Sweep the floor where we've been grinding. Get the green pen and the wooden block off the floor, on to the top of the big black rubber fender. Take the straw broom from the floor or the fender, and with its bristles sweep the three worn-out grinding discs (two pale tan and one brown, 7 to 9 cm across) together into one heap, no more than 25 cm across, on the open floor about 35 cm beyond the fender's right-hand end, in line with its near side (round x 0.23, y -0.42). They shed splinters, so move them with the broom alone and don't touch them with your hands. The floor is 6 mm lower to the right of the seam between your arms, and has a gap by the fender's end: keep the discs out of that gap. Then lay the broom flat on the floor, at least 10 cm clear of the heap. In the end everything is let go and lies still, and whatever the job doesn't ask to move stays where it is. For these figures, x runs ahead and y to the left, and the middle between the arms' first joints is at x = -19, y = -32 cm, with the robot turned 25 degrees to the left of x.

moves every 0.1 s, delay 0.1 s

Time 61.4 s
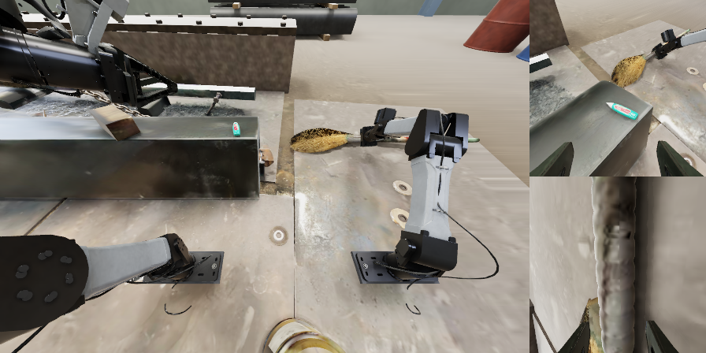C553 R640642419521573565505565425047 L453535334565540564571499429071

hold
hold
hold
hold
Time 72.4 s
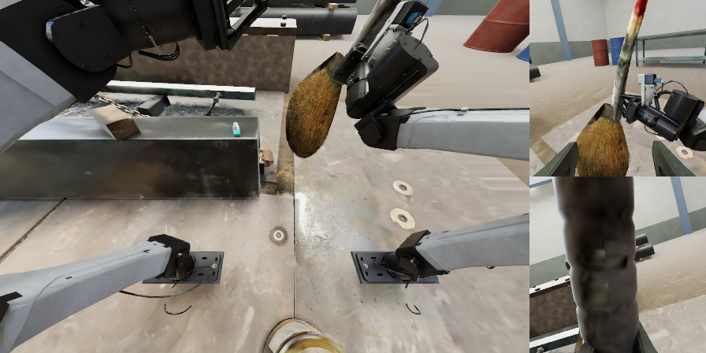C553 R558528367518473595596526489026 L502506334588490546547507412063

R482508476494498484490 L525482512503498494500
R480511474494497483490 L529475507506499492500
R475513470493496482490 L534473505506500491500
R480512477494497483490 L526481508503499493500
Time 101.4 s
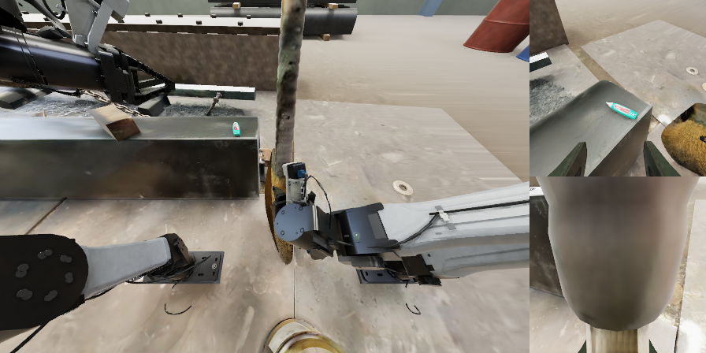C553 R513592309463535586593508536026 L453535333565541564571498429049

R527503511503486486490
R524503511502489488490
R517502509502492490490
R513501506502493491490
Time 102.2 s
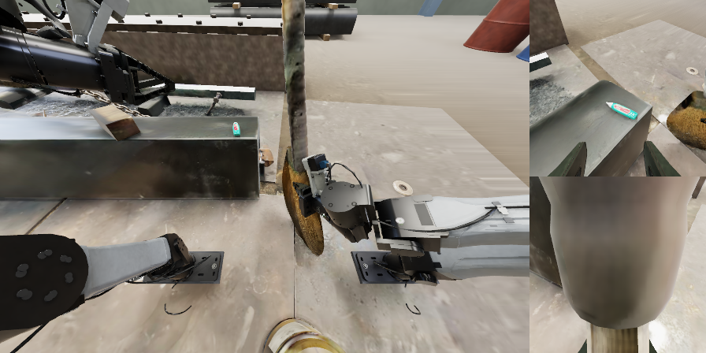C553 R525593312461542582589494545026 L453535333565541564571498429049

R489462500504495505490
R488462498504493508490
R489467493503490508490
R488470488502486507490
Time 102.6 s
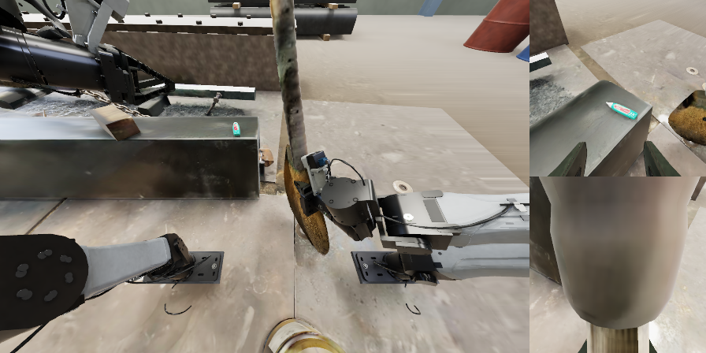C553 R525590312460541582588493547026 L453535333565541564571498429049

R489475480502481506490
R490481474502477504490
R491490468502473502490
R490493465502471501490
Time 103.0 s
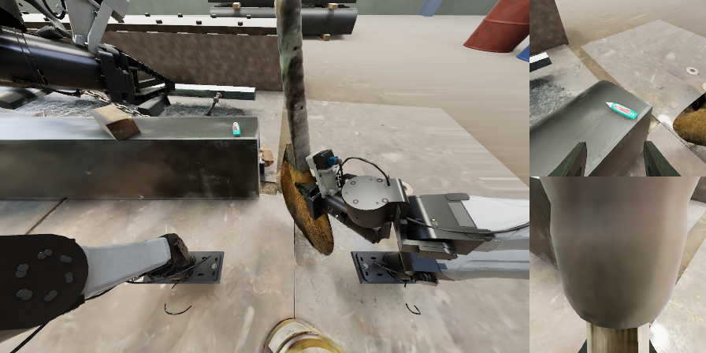C553 R524586306446539574580497560026 L453535333565541564571498429049

R490492473502476501490
R490491474502478502490
R491491476502480503490
R492492476502480503490
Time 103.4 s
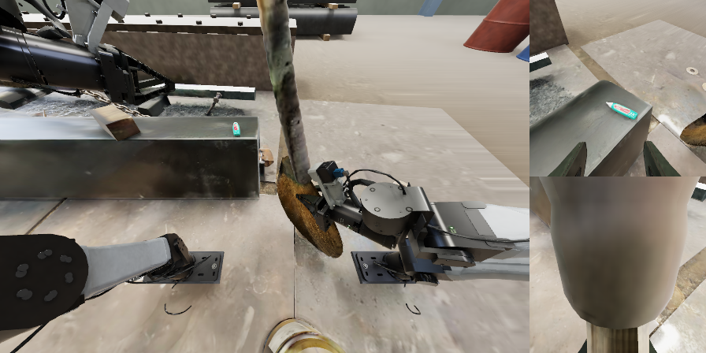C553 R524588299434541563567496574026 L453535333565541564571498429049

R492490480502483503490
R492489482502485503490
R493488483502486503490
R493489483502486504490
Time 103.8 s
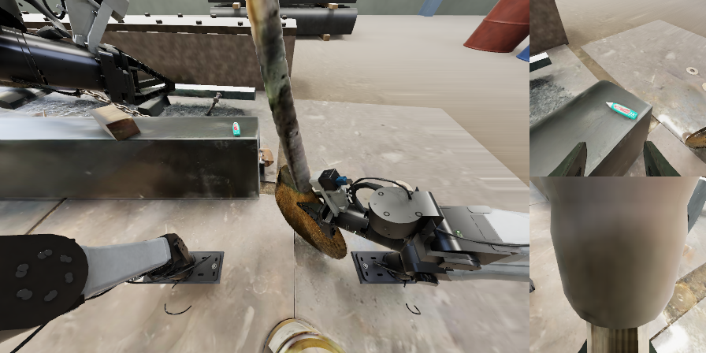C553 R524590295428541556560496580026 L453535333565541564571498429049

R493488483502486504490
R493487486502488504490
R493486486502489504490
R494487486502489504490
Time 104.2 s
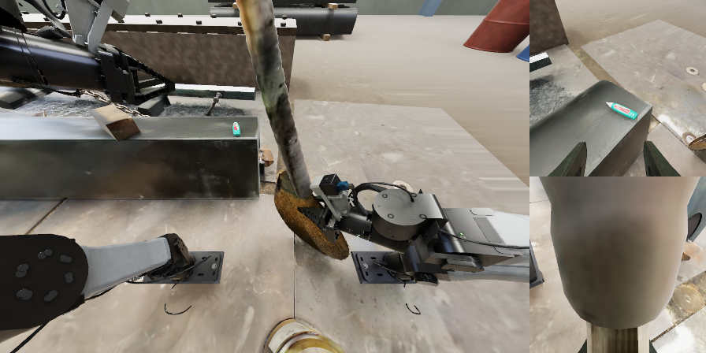C553 R524591293425542551555497584026 L453535333565541564571498429049

R494488488502490504490
R494487490502491504490
R494486492502492504490
R494484493502493505490
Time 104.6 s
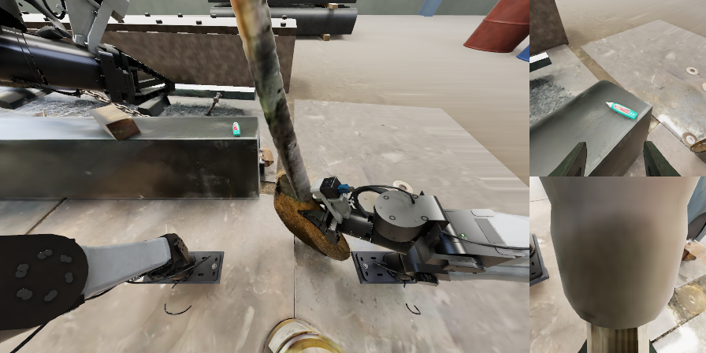C553 R523591291423542548552497585026 L453535333565541564571498429049

R494484493502493505490
R495484494503494505490
R495486495502495504490
R496490497502497503490
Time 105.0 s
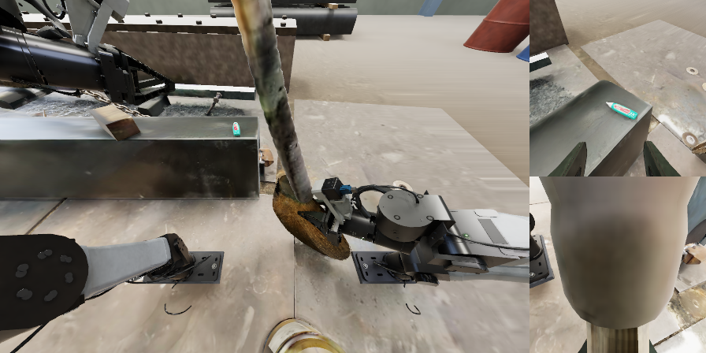C553 R523589290420540546549497587026 L453535333565541564571498429049

R497493499
R498493500
R499495500
R499495500
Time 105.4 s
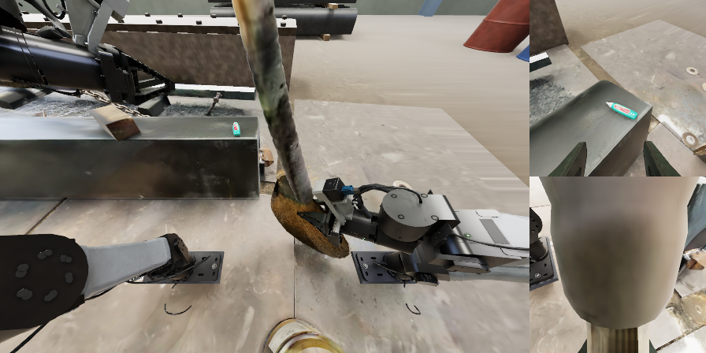C553 R522589289419539544547497588026 L453535333565541564571498429049

R499496501
R499498501
R499501500500499501490
R498504500
R498510498
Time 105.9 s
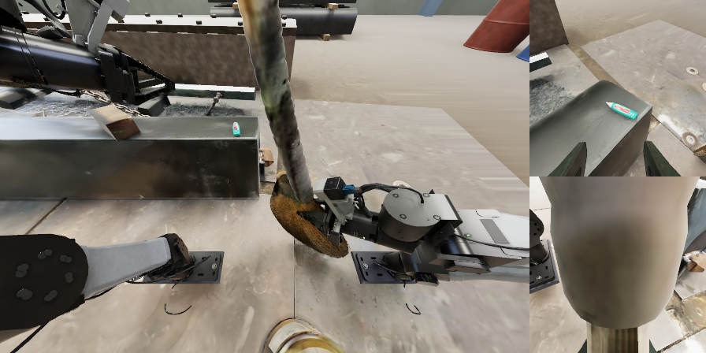C553 R521587289418536544546497589026 L453535333565541564571498429049

R500513498
R501520498499498496490
R502524498499498495490
R501522497499498495490
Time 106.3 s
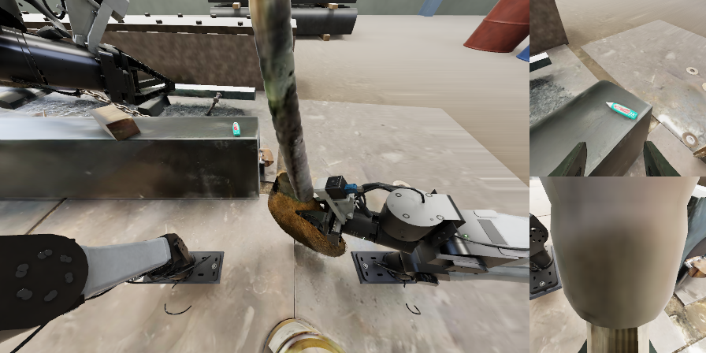C553 R521587289417534544546498589026 L453535333565541564571498429049

R502522498499498495490
R501522498499498496490
R502522498499499496490
R502523498499499496490
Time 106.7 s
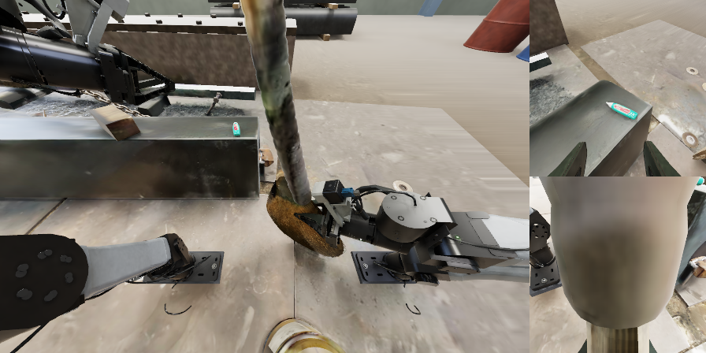C553 R520589289416534542544498590026 L453535333565541564571498429049

R502524498499499496490
R502522498499499496490
R502523498499498495490
R502523497499498495490
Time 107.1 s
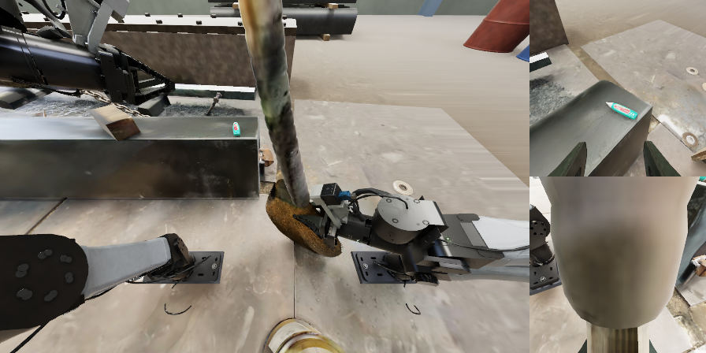C553 R520591288415534542543497590026 L453535333565541564571498429049

R503521497499498495490
R503522498499499495490
R503522498499498496490
R500500500500500500490
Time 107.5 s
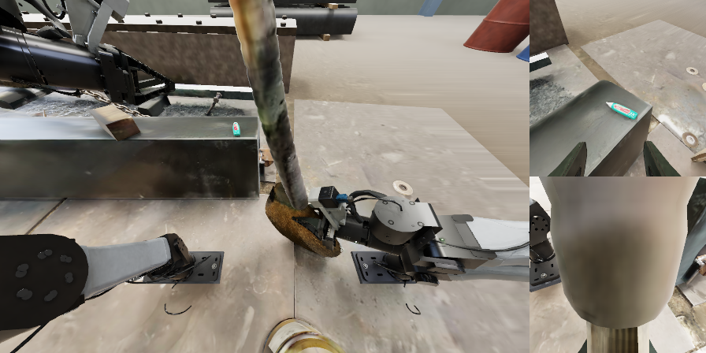C553 R519592288415534540542497591026 L453535333565541564571498429049

R500500500
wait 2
R501501504
R502502508499500499490
R504504515499500498490
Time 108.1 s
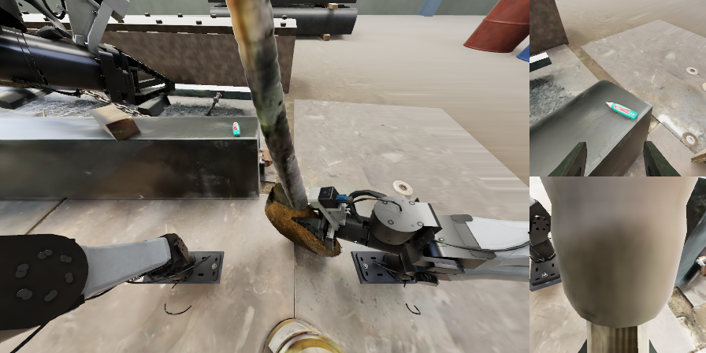C553 R519592288415534539541498591026 L453535333565541564571498429049

R505506520499500497490
R507506524500500496490
R507505523500498497490
R508504525500499498490
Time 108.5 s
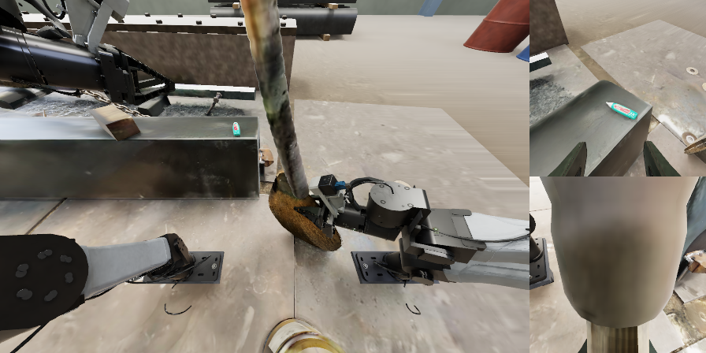C553 R522593297417536542545499589026 L453535333565541564571498429049

R509504526501500498490
R510504527501501497490
R511504527501501497490
R512504528501501497490
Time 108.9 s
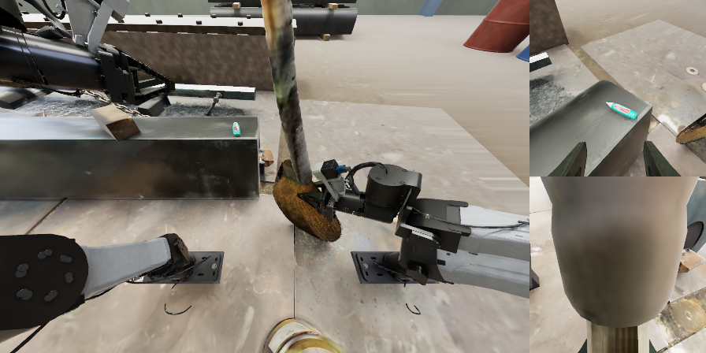C553 R526593307419536546549499587026 L453535333565541564571498429049

R513504528
R513504527501498497490
R513504526501497498490
R513504525501496498490
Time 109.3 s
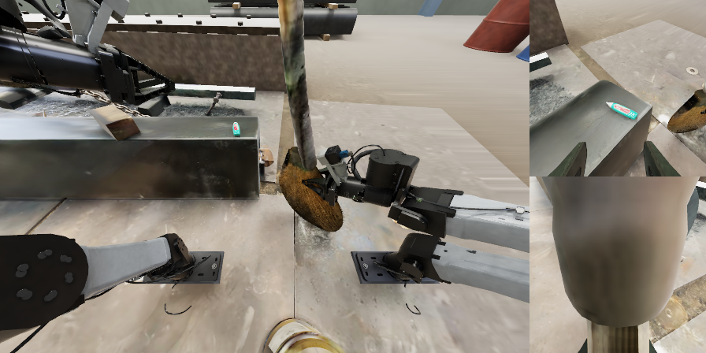C553 R532593319421536550554499584026 L453535333565541564571498429049

R514504525500495498490
R514504526500495498490
R514503526501494498490
R514503526501494498490
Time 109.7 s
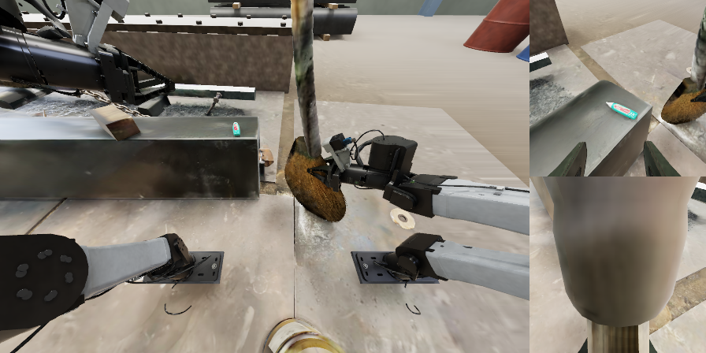C553 R537593329422537550554500584026 L453535333565541564571498429049

R514503527502494499490
R515503528501494499490
R515503528501494499490
R516503529501495499490
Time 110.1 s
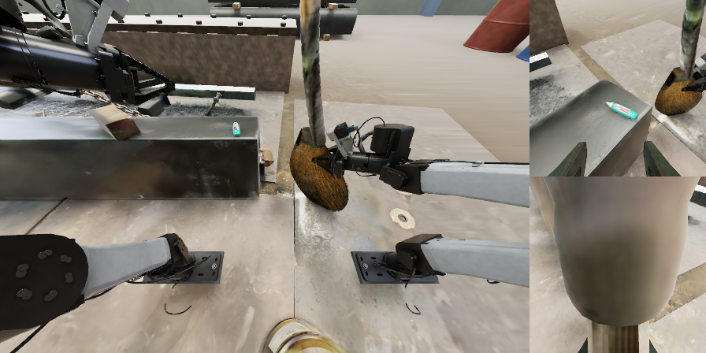C553 R544593341422537551554499584026 L453535333565541564571498429049

R516503529501494500490
R515503525500494500490
R514502522500494500490
R508501513500494501490
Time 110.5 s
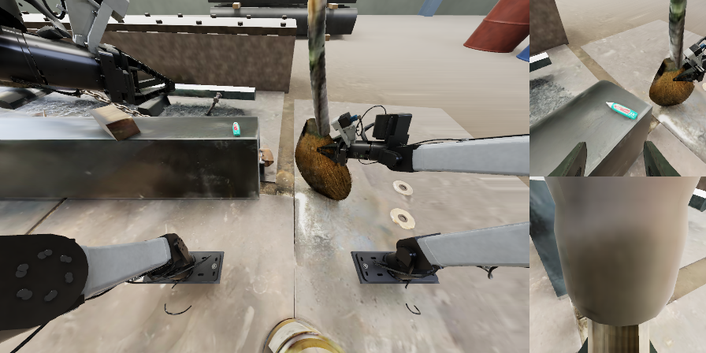C553 R550593352422538551554498584026 L453535333565541564571498429049

R504500507500495501490
R499489498499495502490
R496479494498495502490
R496473493499495503490
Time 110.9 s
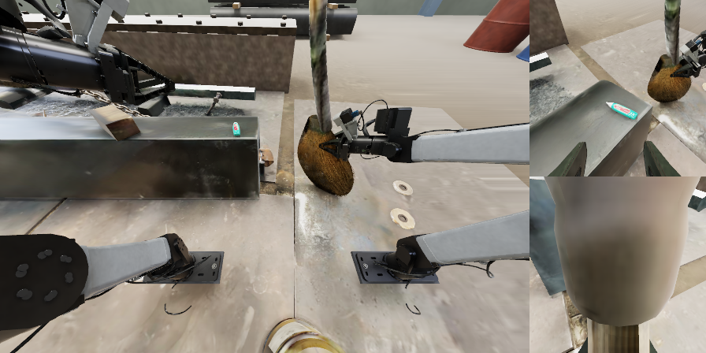C553 R551593354423540549553499585026 L453535333565541564571498430049

R495467493502496503490
R510472497504500503490
R525481499503504503490
R532490500501505503490
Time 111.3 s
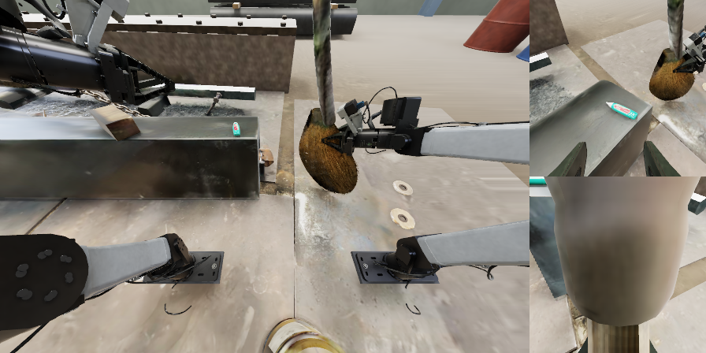C553 R555585355424538553556497583026 L453535333565541564571498430049

R535495500499506502490
R535496498499506503490
R531494497500505503490
R532493497501505503490
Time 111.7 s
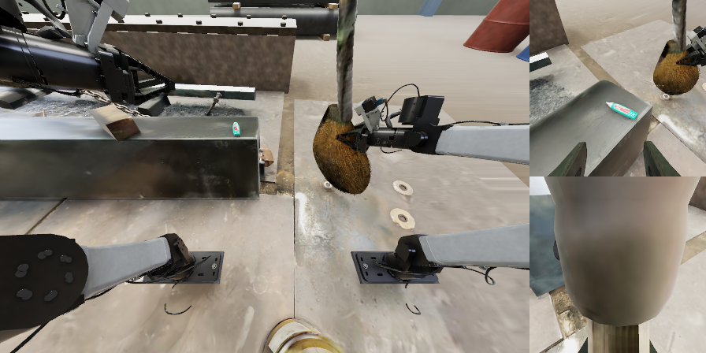C553 R569585358432539562567497574026 L453535333565541564571498430049

R532494496500505503490
R530496497500504503490
R531495498501505503490
R532493499501505503490
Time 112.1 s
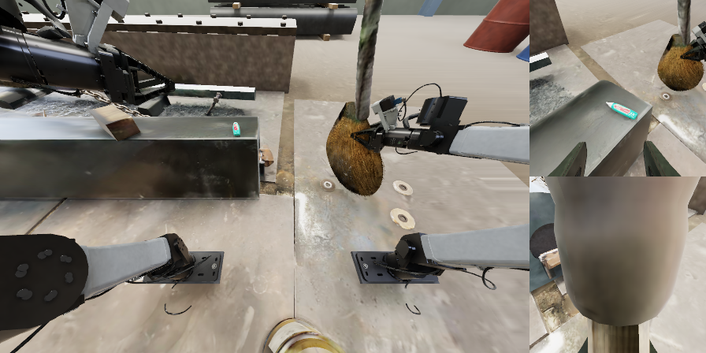C553 R582585360439539569575497567026 L453535333565541564571498430049

R530494499501504503490
R531494500501504503490
R532495501501504503490
R530498501500504503490
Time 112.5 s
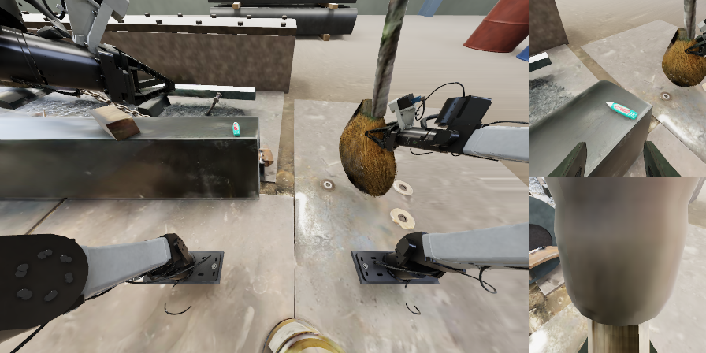C553 R595583361448538577582496558026 L453535333565541564571498430049

R531501502499505504490
R533502502499505504490
R531502501499505504490
R532501501499505504490
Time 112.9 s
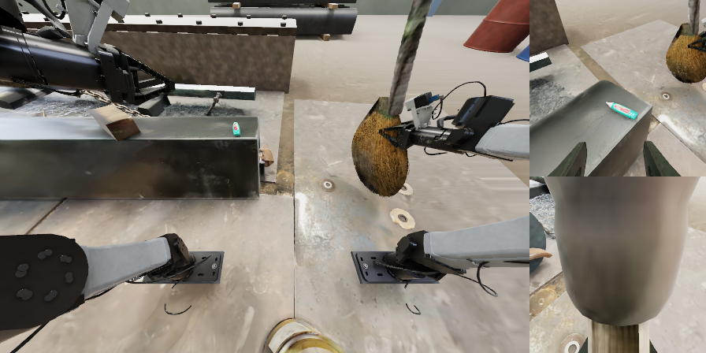C553 R609584362457538582588496548026 L453535333565541564571498430049

R533501502500505504490
R532501502500505504490
R533501502500505504490
R534500502500506504490
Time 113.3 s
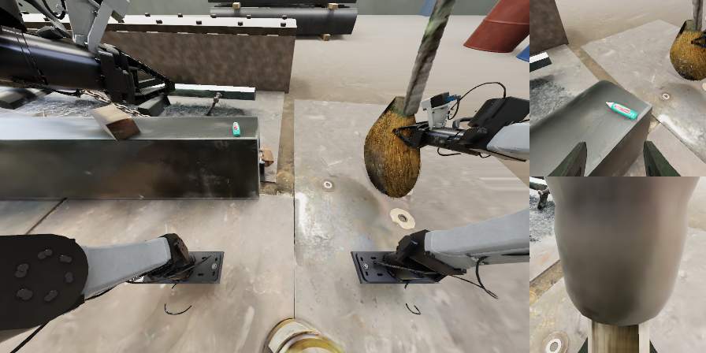C553 R621584363466538586592496539026 L453535333565541564571498430049

R532499503500505504490
R534500502500506504490
R536501502500507504490
R534503502500507504490
